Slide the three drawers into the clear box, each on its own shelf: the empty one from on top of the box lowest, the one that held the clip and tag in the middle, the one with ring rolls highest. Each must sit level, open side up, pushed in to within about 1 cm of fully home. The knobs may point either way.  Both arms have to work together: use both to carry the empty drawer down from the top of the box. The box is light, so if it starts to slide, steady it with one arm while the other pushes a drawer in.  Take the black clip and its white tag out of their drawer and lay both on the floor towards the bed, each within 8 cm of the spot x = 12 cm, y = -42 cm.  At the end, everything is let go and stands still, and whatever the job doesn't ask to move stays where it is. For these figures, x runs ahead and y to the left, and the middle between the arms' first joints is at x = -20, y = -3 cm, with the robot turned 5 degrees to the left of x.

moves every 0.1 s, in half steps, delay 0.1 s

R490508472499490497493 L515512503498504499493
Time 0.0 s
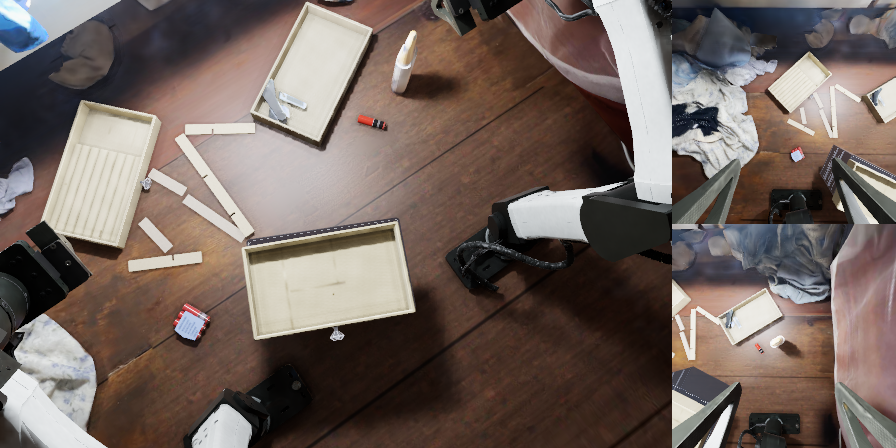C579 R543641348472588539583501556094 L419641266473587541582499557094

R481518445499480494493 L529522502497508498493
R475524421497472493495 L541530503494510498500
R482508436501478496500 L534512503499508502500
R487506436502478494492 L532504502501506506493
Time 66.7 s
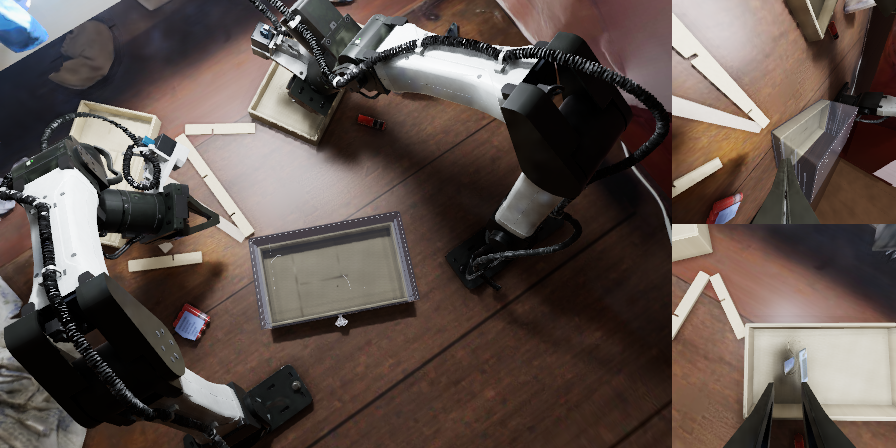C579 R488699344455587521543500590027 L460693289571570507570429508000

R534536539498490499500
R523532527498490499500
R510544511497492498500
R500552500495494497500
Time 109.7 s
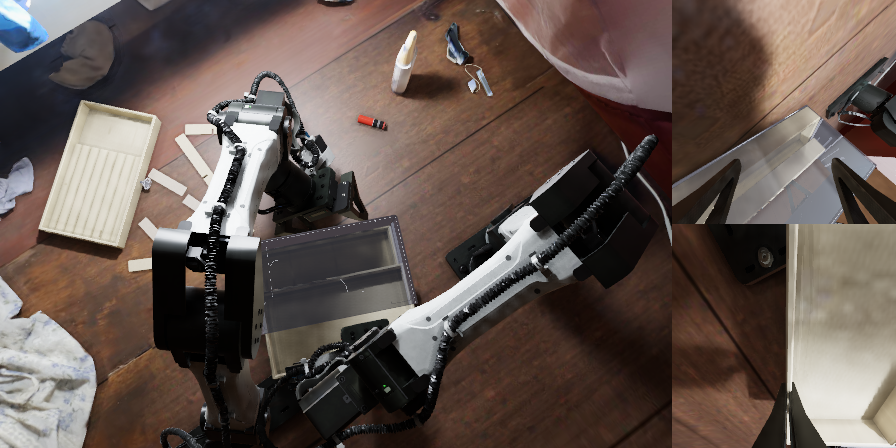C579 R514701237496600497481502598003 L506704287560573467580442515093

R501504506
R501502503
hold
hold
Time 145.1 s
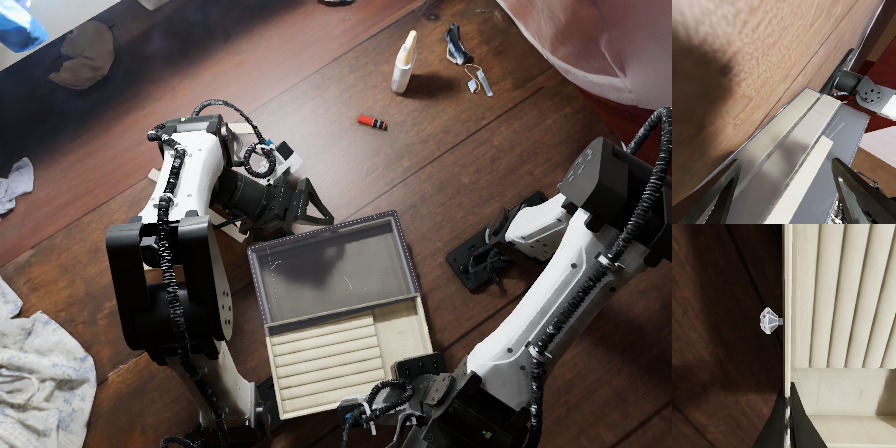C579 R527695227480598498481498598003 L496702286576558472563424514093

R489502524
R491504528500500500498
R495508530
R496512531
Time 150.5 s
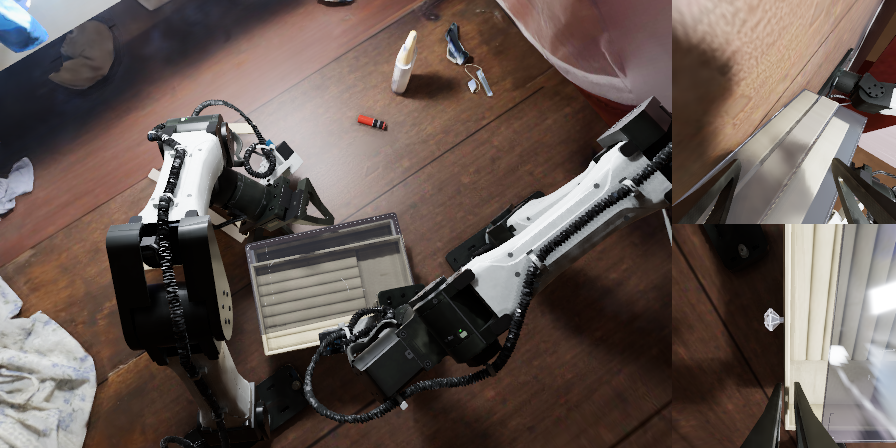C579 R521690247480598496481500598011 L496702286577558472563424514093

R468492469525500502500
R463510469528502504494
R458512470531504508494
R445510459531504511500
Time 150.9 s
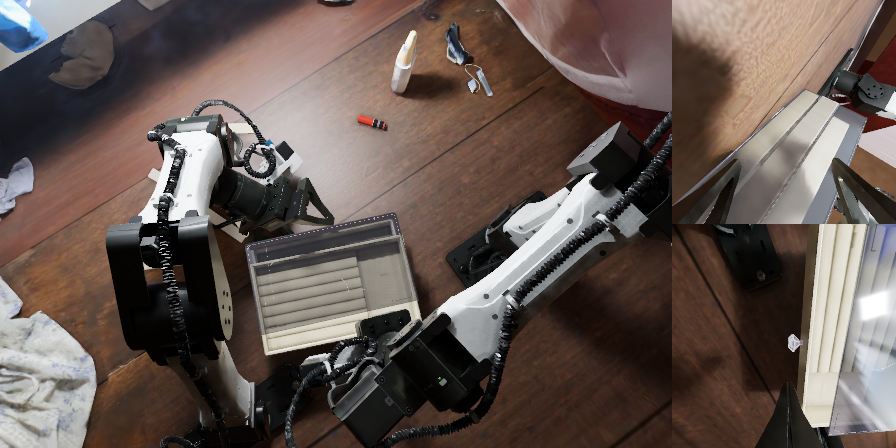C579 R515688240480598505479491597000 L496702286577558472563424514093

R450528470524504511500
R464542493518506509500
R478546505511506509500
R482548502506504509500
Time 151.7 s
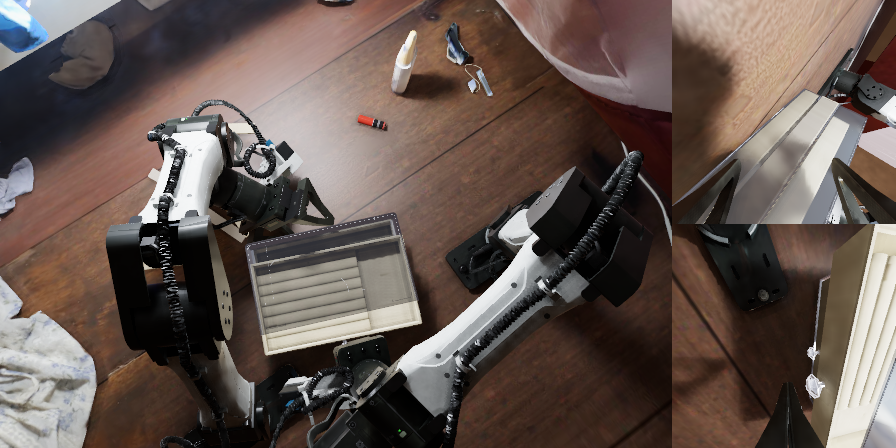C579 R509696236478596516480480596000 L496702286577558472563424514093

R482506538507500507500
R485500533506498509500
R486496529505498510500
R490494522505498510500
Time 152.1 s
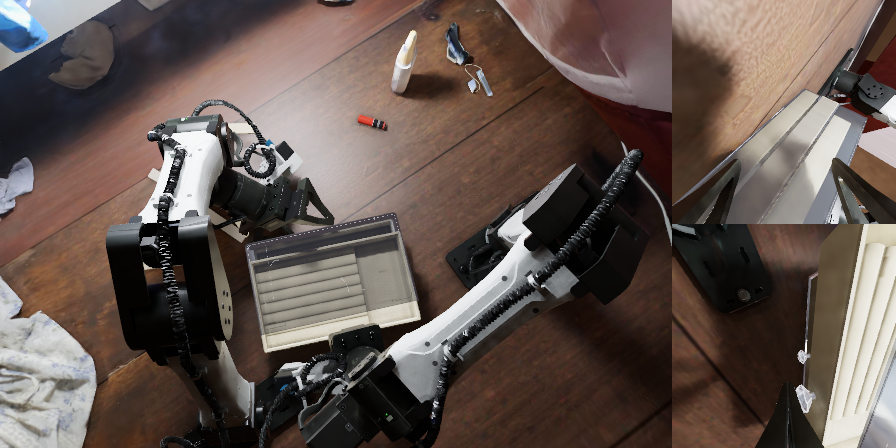C579 R507698241479596518481478596000 L496702286577558472563424514093

R489492524505498510500
R488492526505500510500
R488492530505500510500
R488492530505500510500
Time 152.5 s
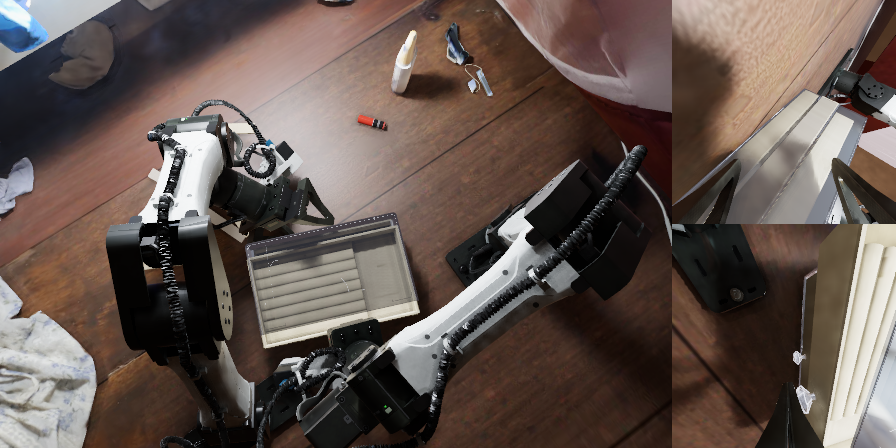C579 R507698242479596518480477595000 L496702286577558472563424514093

R490492522505500510500
R492494516505500510500
R493494514503500509500
R493494514503500509500
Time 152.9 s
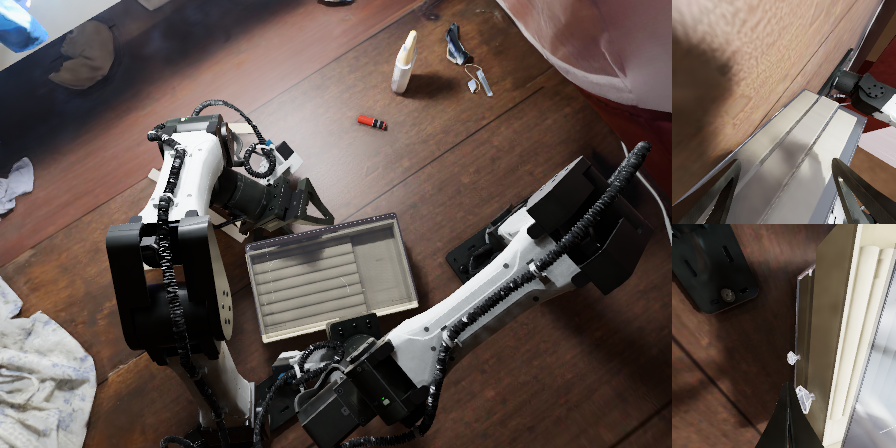C579 R506698245479596519480477595000 L496702286577558472563424514093

R494494513503500509500
R492494512503500509500
R493494510503500509500
R494496506503500507500
R495498504
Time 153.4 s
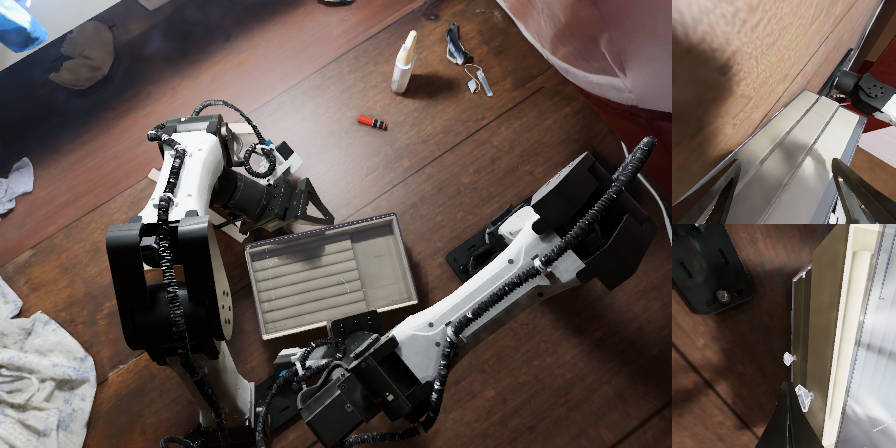C579 R506697246476595520481475595000 L496702286577558472563424514093

hold
hold
hold
hold
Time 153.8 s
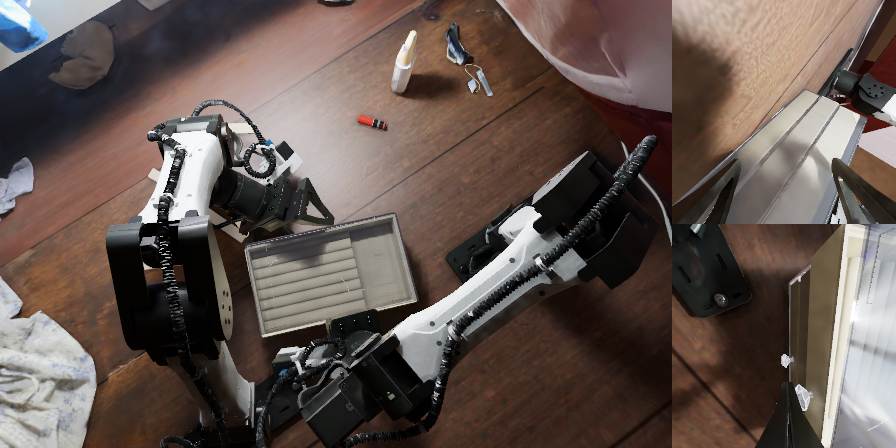C579 R505697246474594521481474595000 L496702286577558472563424514093

hold
R508486481 L495494511
R514474464 L491488525
R518454462500500500517 L483478534505498503500
R522440462498502499517 L476466530507496504500
R529436478501504496532 L462452521511492509500
R535434490503506495520 L455442518515490514500
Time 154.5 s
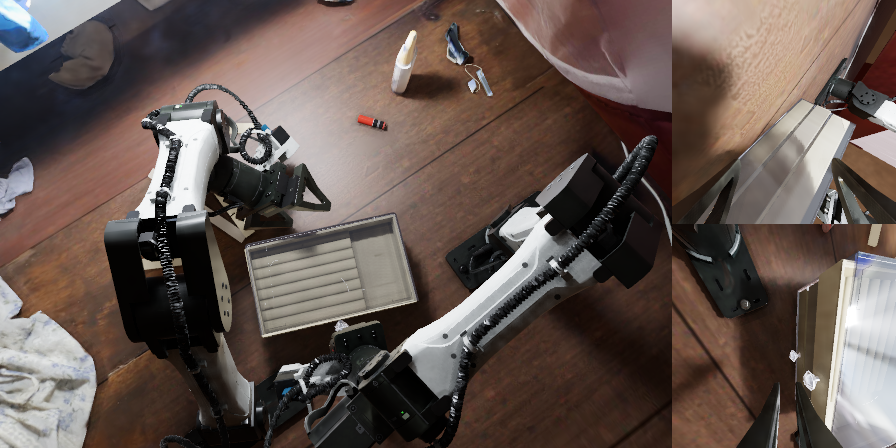C579 R506691241472594519480475595021 L494701292577560476563423511093

R540430493503504495530 L447432518521488519500
R542426494503504495520 L446418520528486523500
R541424496502504494530 L444412523531486525500
R540424497503504495520 L443414525531484525500
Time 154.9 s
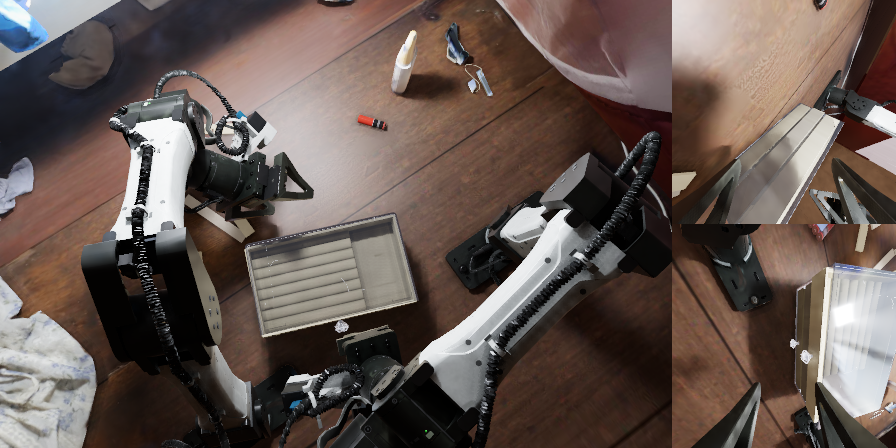C579 R509682239472594519480475595059 L487694296575565487566426508093

R534446503503504495511 L459440519523488520500
R528468504504504493500 L473460509515492514500
R522484507504504493500 L486476503510496511500
R515488503503504495500 L489480502508498510500
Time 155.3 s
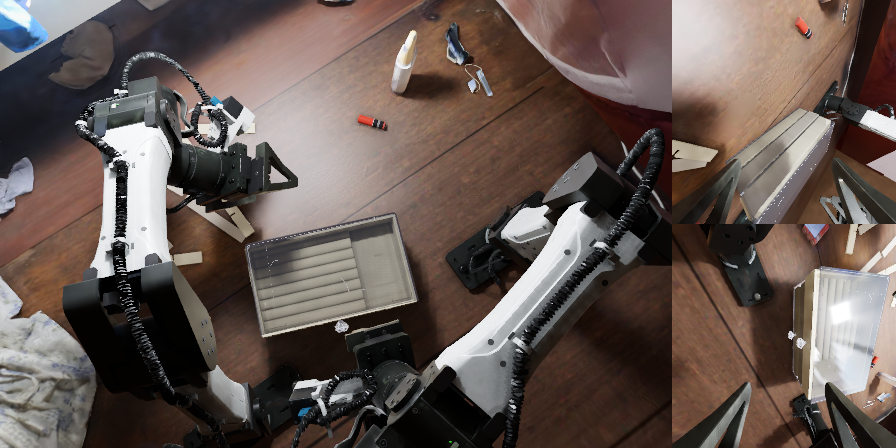C579 R512675238473594520480474595074 L482688299572570496570429505093

R513488499 L491478503508498510500
R509488497 L491478503508498510500
R508492495 L491478503509498508500
R507500497 L494482506508500505500
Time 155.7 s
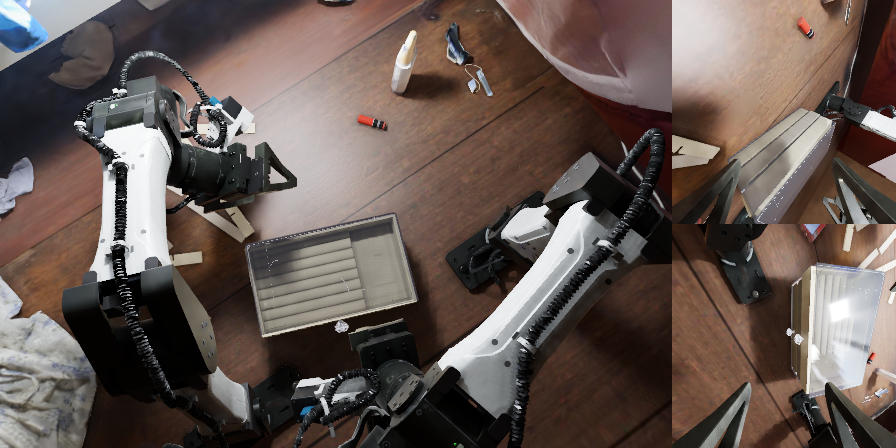C579 R513673239473594521481474595074 L481687298570571497571430505093

R506504499 L495490504505500503500
R503506499 L498500503
R501506498 L499504502
R499506497
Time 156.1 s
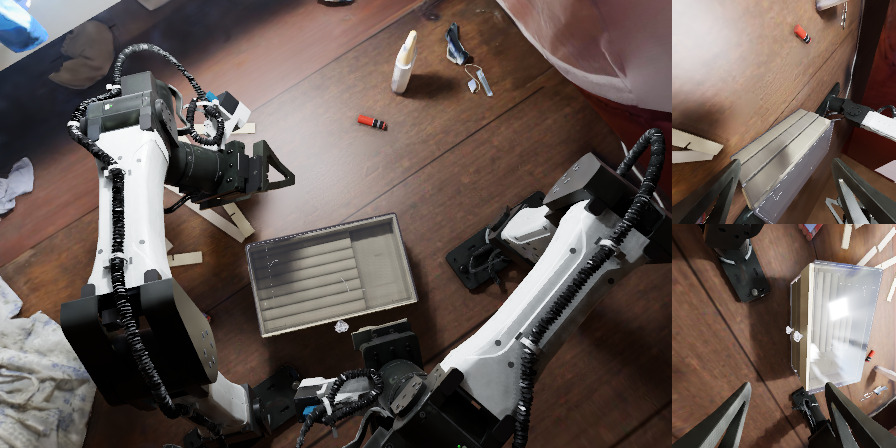C579 R514673239474594521482474595074 L481685299568573499573432503093

R499506497
R499506497
R499506497
R499504497
R499504497
hold
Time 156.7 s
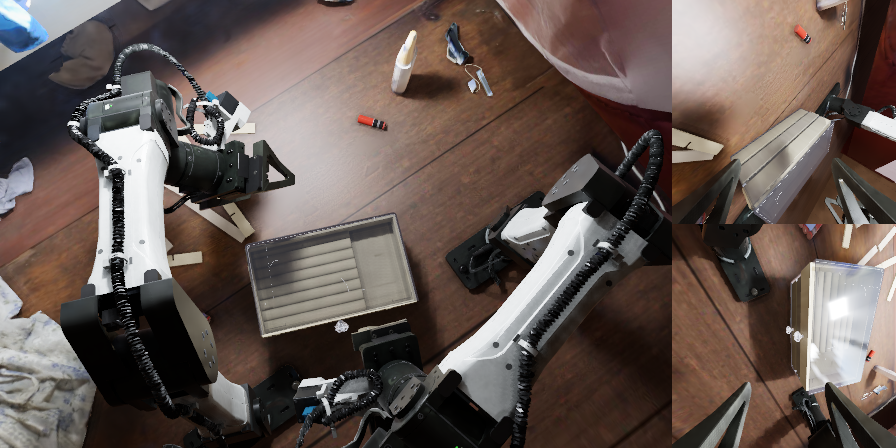C579 R514673239474594522482473595074 L481685299568573499573432503093

hold
hold
hold
hold
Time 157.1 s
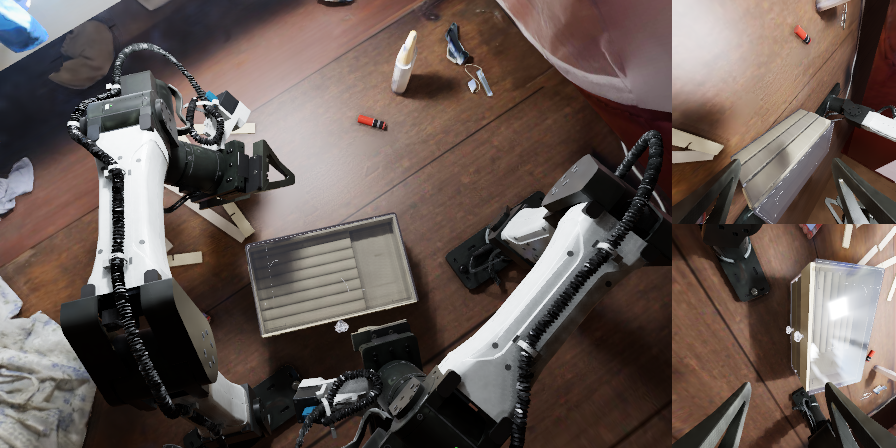C579 R514673239474594522482473595074 L480685299568573500573432503093

hold
hold
hold
hold
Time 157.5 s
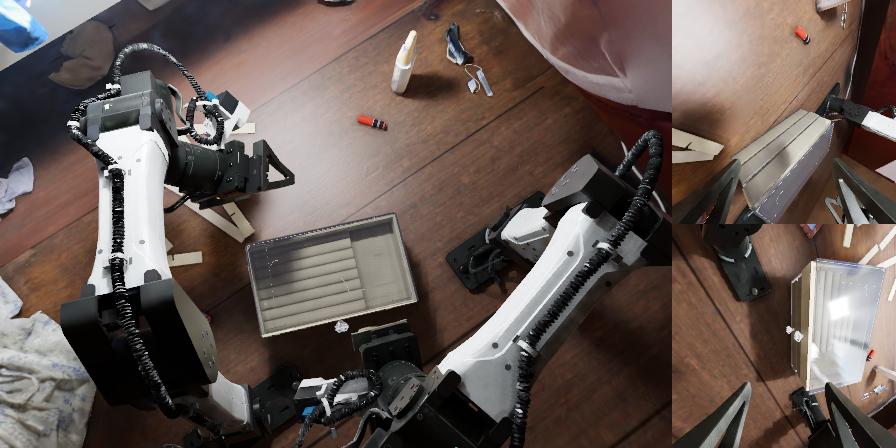C579 R514673239475594522482473595074 L480685299568573500573432503094

hold
hold
hold
hold
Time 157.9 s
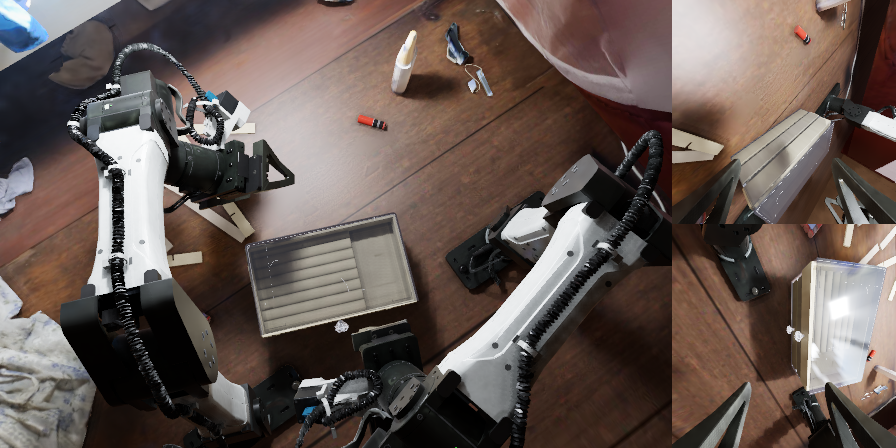C579 R514673239475594522482474595074 L480685299568573500573432503094

done
